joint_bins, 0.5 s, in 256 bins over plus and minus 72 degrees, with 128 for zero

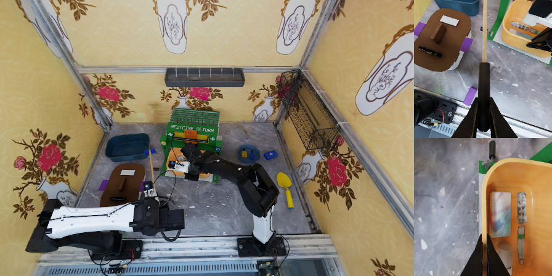R joints 43 108 78 -35 -6 -40, 315 17 87, 25 37 -90, 97 -14 21, 5. L joints -83 77 64 -83 -35 -101, 119 125 171, 56 16 -81, 28 -96 0, 18. Camera -130 -64 895, 64 -2 -77, -2 -100 1

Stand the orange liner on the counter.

146 108 117 119 144 156 0 128 128 128 128 128 128 0
